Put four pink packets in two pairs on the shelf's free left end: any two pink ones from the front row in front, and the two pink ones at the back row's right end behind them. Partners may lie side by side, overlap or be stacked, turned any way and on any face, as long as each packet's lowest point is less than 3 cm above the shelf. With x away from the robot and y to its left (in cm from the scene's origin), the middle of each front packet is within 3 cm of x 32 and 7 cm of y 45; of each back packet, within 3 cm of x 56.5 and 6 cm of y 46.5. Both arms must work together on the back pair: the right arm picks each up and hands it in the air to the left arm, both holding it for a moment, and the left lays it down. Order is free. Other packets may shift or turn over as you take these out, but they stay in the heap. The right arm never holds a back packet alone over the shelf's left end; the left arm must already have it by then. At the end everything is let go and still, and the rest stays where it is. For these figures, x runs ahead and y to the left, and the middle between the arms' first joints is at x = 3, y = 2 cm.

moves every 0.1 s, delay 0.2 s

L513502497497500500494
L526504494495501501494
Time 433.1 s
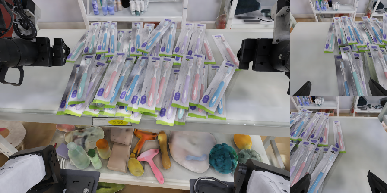C547 R563573348507552585600501491092 L430571362508551586600501490092

L534503492494500500491
L530499493494496500493
L527495494495493500490
L526489496497492500493
L526489498497491500491
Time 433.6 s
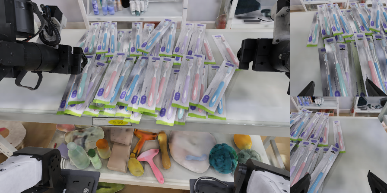C547 R563573348507552585600501491092 L446577357515563577598501480077

L526490498497491500494
L527489499497491499491
L528489499498491498493
L530489499498491498490
L532490499497492498493
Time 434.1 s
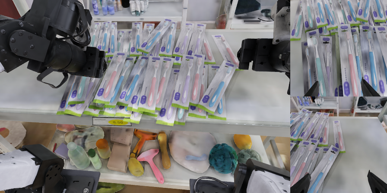C547 R563573348507552585600501491092 L461580353512572568598504479062

L533489499498492497491
L535489499498493496494
L536491498497493496491
L537491498497494496493
L525490501499494496500
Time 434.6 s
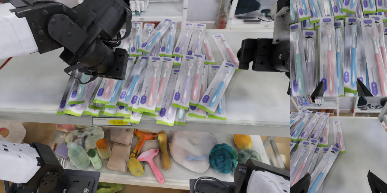C547 R563573348507552585600501491092 L475582349508579560598506480047

L523490501500495496494
L523490501500495497494
L526491500499497497500
L518492502500496497500
L515491502500497497493
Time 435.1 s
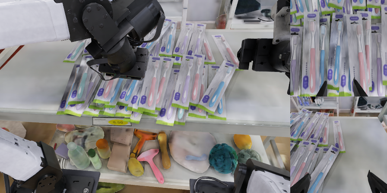C547 R563573348507552585600501491092 L486583347506583555598505481039

L515491502500497497493
L517492501500498497500
L516493501500498497500
L515493501500498497500
L514493501500498497500
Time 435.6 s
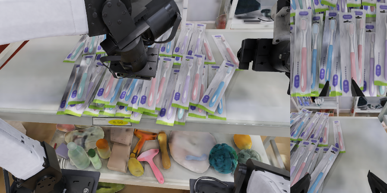C547 R563573348507552585600501491092 L490583347505584553598505482032

L514493500500498497500
L513493500500499497500
L511493501500499497500
L508492502501499497500
L507492502501499497500
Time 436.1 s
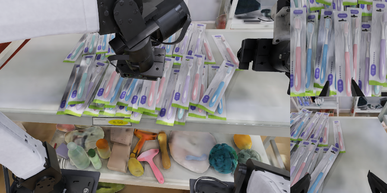C547 R563573348507552585600501491092 L493583346505585552598505482032

L507493502501499497500
L507493502501499497500
L507492502501499497500
L505494501
L503497501
hold
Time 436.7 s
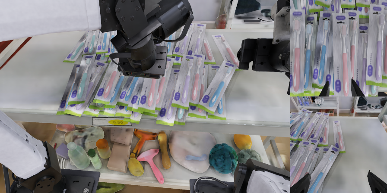C547 R563573348507552585600501491092 L494582346506585553598503483032

hold
hold
hold
L504509500503499499500
L509518500506498499500
L507529504506497500500
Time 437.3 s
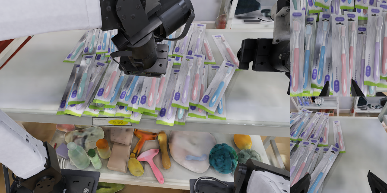C547 R563573348507552585600501491092 L496581347508584553599502483032

L498535509504497503500
L494533513502497504500
L492529512501498505500
L491524512501498505500
L489521511501499505500
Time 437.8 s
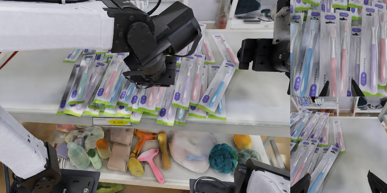C547 R563573348507552585600501491092 L501590348511581557599498484032

L489515508501499505500
L489512506501500505500
L489510505501500505500
L489510505501499505500
L489509505501499504500
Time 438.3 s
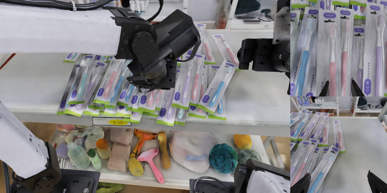C547 R563573348507552585600501491092 L501593350510581558599499484032

L489509505501499504500
L490509503500499504495
L491509501499500504495
L493508499498500503490
L495507498498500502490
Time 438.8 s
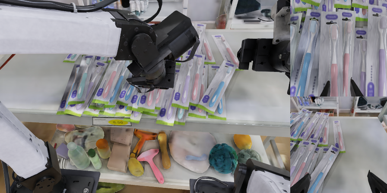C547 R563573348507552585600501491092 L500593351508580560599501485026

L497507498498500501490
L498507496497500501490
L500505496497501500492
L502504497497501500493
L501505497497501500494
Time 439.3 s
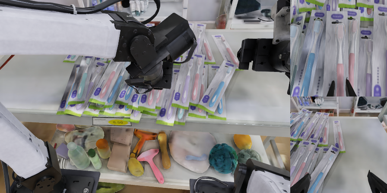C547 R563573348507552585600501491092 L498594352507579561599503486013

L501505497498501500495
L501506497497501501495
L502506496497501501500
L503506496497501500500
L503506496
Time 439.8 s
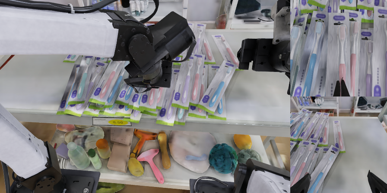C547 R563573348507552585600501491092 L498593352506579561599503486000

L503506496
L503495496
L502485496
L504471497
L506458500
L509458505504500495500
L512460510508499492500
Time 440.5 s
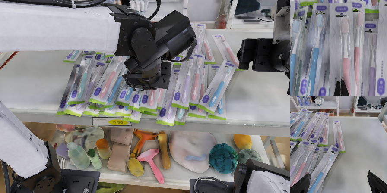C547 R563573348507552585600501491092 L496593348501585553598509484000

L508470509508499493500
L506474508508499494500
L506474509508499495500
L505474509508499495500
L504476508507499495500
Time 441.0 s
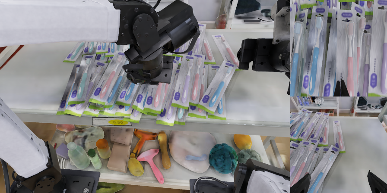C547 R563573348507552585600501491092 L498589349504584553599505484000

L501482506506498497500
L500486504505499498500
L500489503504499498500
L500493501
L500497500
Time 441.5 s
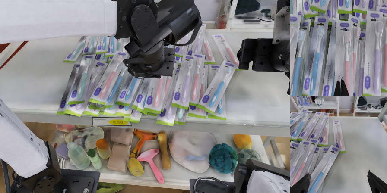C547 R563573348507552585600501491092 L498584351506581558599504485000

hold
hold
hold
hold
L505507497498501500532
L510513495497503500532
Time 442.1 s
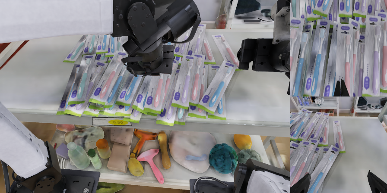C547 R563573348507552585600501491092 L498583351506581559599503486000

L508513495497502501516
L508519494496503502500
L508524494495503503500
L507528493494503504500
L504529492494503505500
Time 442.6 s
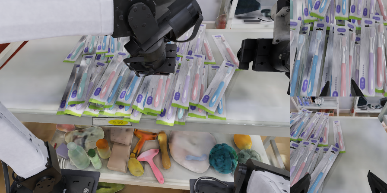C547 R563573348507552585600501491092 L501582352510579560599500484031

L502530493494503505500
L501529494494502504500
L500530494494502505500
L499531494494502505500
L499532495494502505500
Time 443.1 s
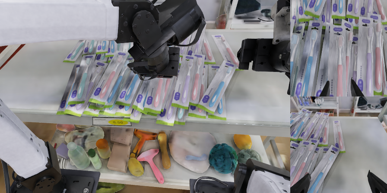C547 R563573348507552585600501491092 L503586352511579560599499484031

L499529495494502505500
L498526494494502506500
L498523494494502505500
L498522494494502505500
L498522494494502505500
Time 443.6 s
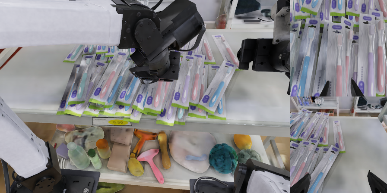C547 R563573348507552585600501491092 L503588352511580559599499483031

L498522494495502505500
L498519495496502505500
L499511497497501503500
L500504499
hold
hold
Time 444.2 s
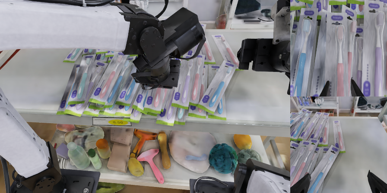C547 R563573348507552585600501491092 L503594350508583556598503482031

hold
L500504500
L500509501
L500512502
L500512502
L500507501
L500503501
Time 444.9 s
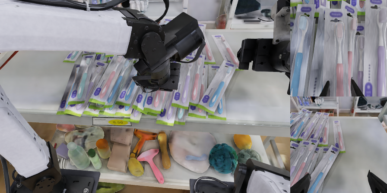C547 R563573348507552585600501491092 L503597350508583555598503482031

hold
hold
hold
hold
L500500500500500499495
L500500500500500500495
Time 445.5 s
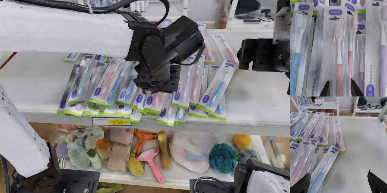C547 R563573348507552585600501491092 L503597351508583555598503481031

L500500500500500500490
L500500500500500500490
L500500500500500500490
L499500500500500500490
L500500500500500500495
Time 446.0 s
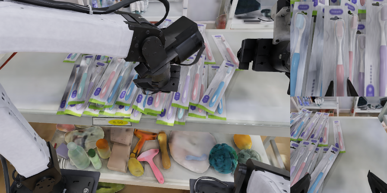C547 R563573348507552585600501491092 L503597351508583555598503481019

L500500500500500500495
L500489500500500500495
L500479500500500500505
L501465501
L505453503502500497500
